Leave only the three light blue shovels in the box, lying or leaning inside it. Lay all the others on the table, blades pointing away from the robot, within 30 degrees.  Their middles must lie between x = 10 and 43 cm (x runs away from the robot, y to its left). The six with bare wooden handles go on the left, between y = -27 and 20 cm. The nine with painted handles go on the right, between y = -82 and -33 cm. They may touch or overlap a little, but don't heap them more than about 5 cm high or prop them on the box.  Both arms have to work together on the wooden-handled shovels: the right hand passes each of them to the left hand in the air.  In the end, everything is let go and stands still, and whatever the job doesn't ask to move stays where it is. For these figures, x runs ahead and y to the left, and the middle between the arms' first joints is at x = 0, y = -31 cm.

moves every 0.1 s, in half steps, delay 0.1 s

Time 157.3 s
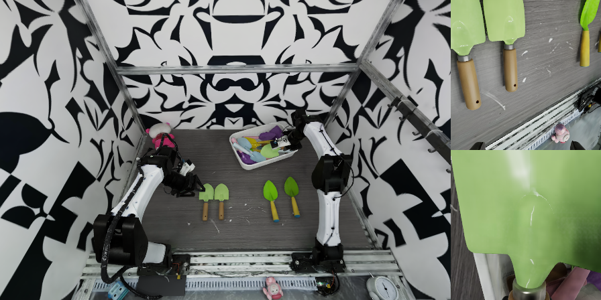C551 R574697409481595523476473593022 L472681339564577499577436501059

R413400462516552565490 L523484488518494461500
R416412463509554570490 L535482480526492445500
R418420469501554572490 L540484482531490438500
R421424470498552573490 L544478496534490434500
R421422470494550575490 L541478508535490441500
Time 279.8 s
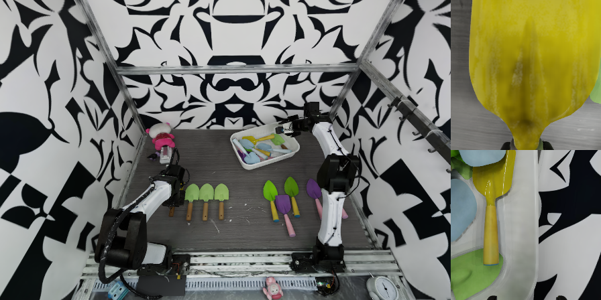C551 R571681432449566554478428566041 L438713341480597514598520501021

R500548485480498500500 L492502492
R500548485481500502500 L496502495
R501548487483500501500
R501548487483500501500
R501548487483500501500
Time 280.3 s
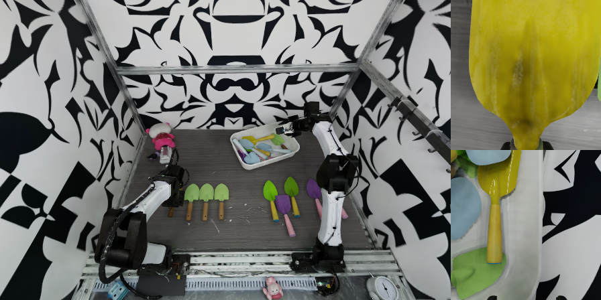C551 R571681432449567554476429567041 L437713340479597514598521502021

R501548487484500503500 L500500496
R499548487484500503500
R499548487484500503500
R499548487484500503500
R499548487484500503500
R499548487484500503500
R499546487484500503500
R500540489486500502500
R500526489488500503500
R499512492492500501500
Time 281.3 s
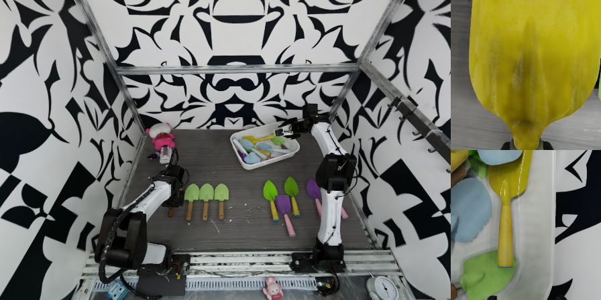C551 R571686431449570550476432570041 L437713340479597513598521502021

R499506494
R500506496
R499504498
hold
hold
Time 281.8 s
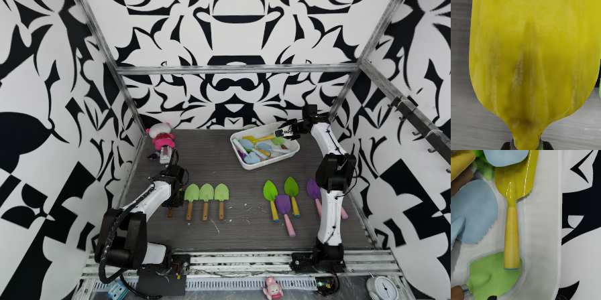C551 R571687431449571549477434571041 L437713340479597513598521502021

hold
hold
hold
R500494500
R500494500
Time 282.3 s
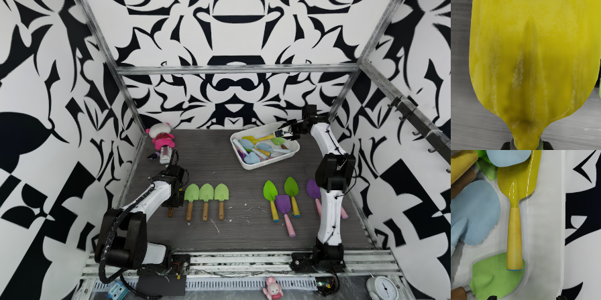C551 R571688430449571548477435572041 L437713340479597513598521502021

R500494500
R500494500
R495516509503506497500 L498508501
R492538517505510491500 L498516501
R488564527507518482500 L500530500
R483570536510524474500 L501540502
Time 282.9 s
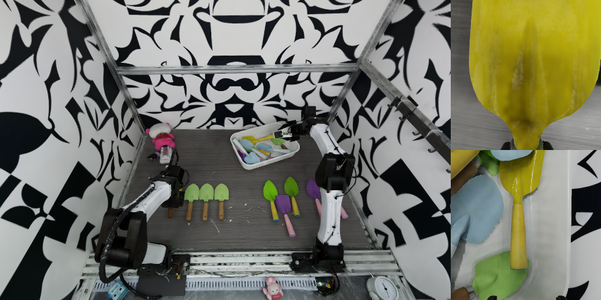C551 R572693431452573548477436574041 L437715339479597512598521502021

R481550541516524473500 L501536506
R482544554519522478500 L501522513
R490550561516520482500 L501508513505502498490
R494560564513520485500 L501504508
R497550552510516489500 L502504504
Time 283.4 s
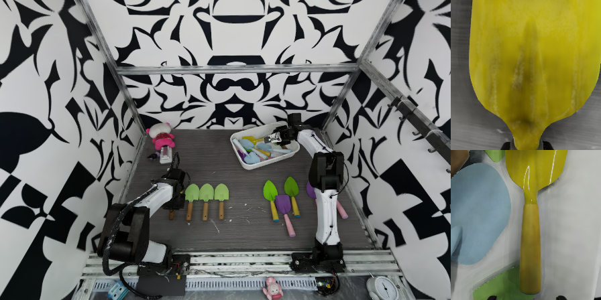C551 R567708438468577555476437574041 L437719339478597512598522502021

R493532547510512493500 L501504502
R488508547512506497500 L502504504
R486498548513504499500 L501504502
R487502539511504500500 L501504502
R487512525505502498500 L501504502
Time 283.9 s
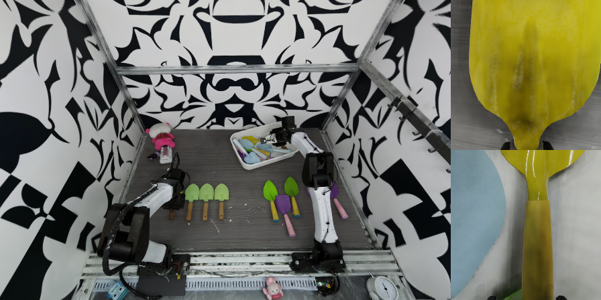C551 R566715445472576558477436573041 L437719339478597512598522502021

R487514519 L501504502
R488512516 L501504502
R489510514 L501504502
R490510513
R490512513
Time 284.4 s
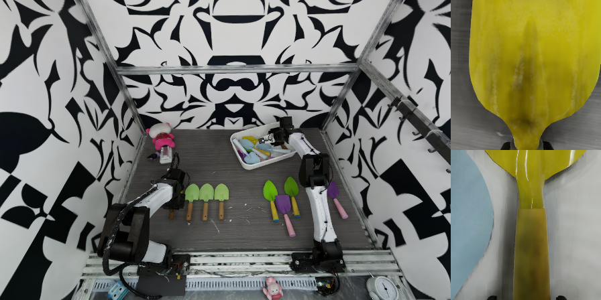C551 R565717448472576559477435572041 L437719340478597513598521502021

R492510508
R495510502
R495510498
R495510498
R495510498
R495510498
R495510498
R495510498
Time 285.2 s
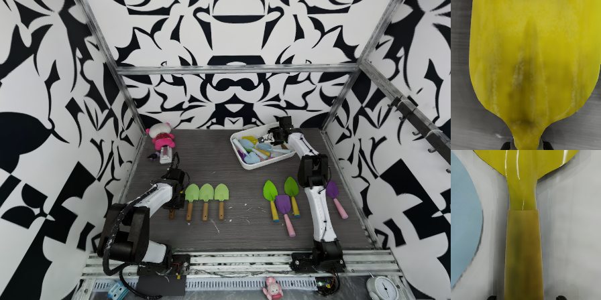C551 R564718449472575560477434571041 L437720340479597513598521502021

R495510498
R495510498
R495510498
R495510498
R495508498
R497508497
R497508497
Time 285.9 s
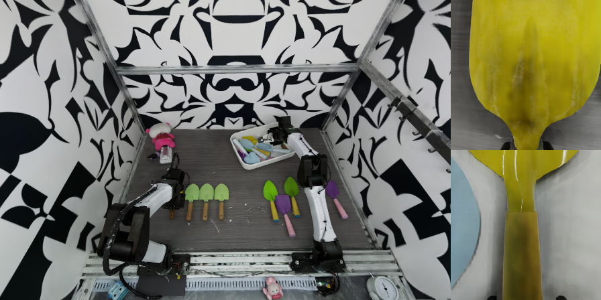C551 R564718450474575561477434571041 L437720340479597513598521502021

R497508497
R497508497
R497508497
R497510497
R497510497
R497508497
R497508497
R497508497
R497508497
R497508497
R497508497498500501460 L500498500500500500518
R497508497498500501460 L500494500500500500518
R499504498498500501477 L505474496500500500515
R499504498498500501477 L508454494
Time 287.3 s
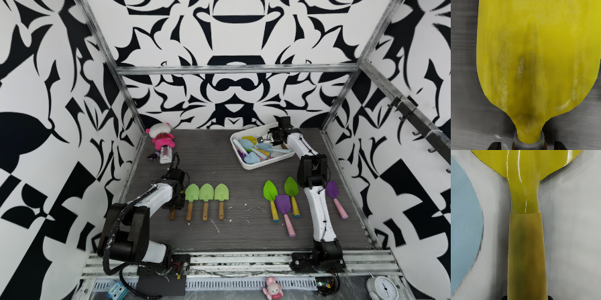C551 R564718449474575560477434572024 L437720340479597513598521502038

R502490499501500497477 L515426495501500493500
R506476499503500492490 L522400505504500485500
R509466500504500489490 L526396504506500480500
R530444504509500476490 L531400495499500468500
R549420507515500465490 L533406485495502459500
